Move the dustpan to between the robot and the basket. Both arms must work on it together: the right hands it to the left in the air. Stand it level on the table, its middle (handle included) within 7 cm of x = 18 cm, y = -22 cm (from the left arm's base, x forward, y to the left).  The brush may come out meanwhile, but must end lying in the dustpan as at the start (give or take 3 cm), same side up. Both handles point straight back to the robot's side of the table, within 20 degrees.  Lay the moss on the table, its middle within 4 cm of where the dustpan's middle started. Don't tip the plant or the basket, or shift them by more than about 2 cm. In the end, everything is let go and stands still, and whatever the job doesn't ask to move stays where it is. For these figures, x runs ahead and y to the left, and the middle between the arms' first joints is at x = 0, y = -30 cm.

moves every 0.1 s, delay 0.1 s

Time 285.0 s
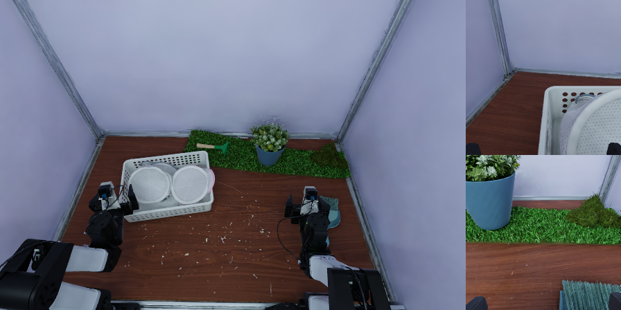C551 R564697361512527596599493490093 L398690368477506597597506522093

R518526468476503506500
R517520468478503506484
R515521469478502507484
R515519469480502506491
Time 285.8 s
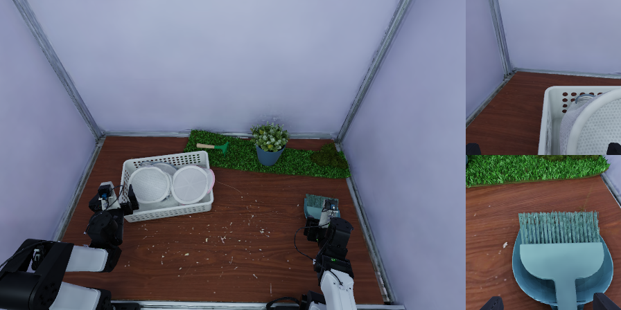C551 R576707345517558579598498481061 L398690368477506597597506522093

R505499490495499502500
R503498492496499502500
R502499493497498501500
R502497494497498501500
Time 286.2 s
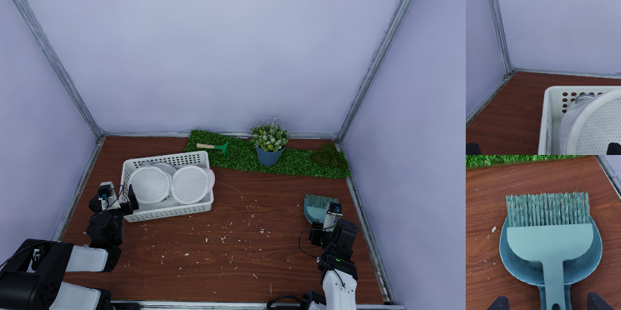C551 R578708341517564575598499479061 L398690368477506597597506522093

R503496495498499501500
R503495495
R501494497
R499494500
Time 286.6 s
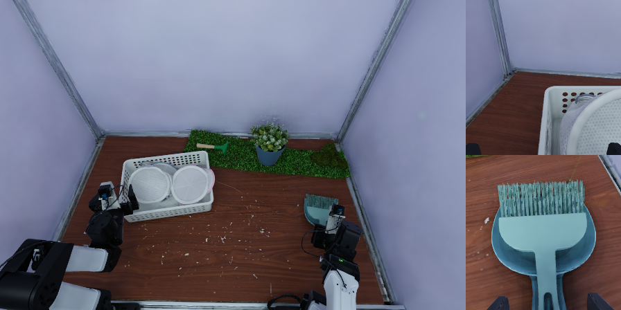C551 R580709339518566573597499477061 L398690368477506597597506522093

R498494502
R498494502
R498493502
R499494502
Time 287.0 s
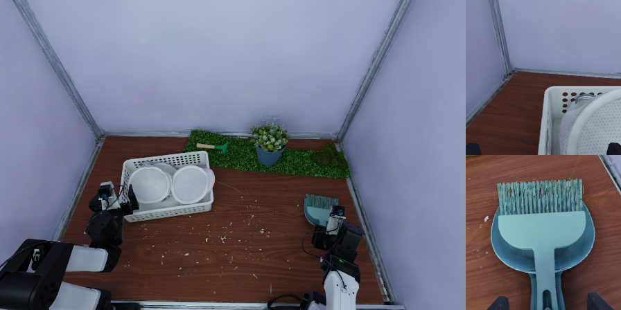C551 R579709339517566573598499478061 L398690368477506597597506522093

R499493503
R500495502
R500497501
hold
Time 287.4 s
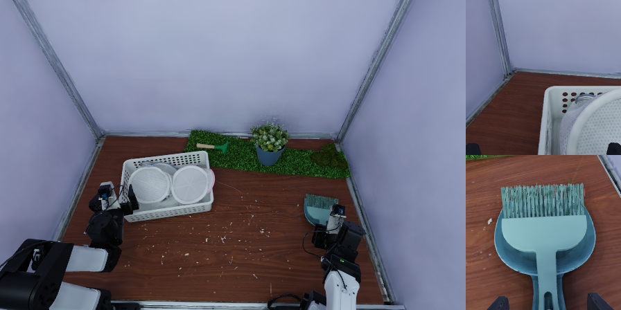C551 R579708339516565574598499480061 L398690368477506597597506522093

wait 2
R501513500499500500500
R501524500
R501528500
R501529499500499500500
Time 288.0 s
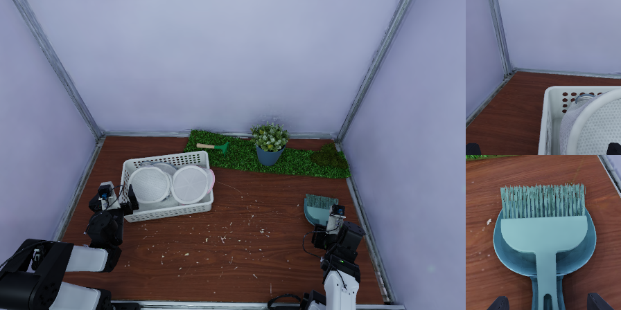C551 R579712339515566573598500480061 L398690368477506597597506522093

R502522502
R502516504504499498500
R501512504504499498500
R501510503503499498500
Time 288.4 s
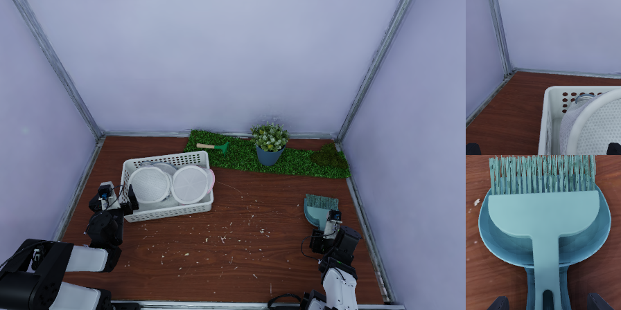C551 R580719339514568572598500480061 L398690368477506597597506522093

R501509503503499498500
R500511502
R500513500
R499512500
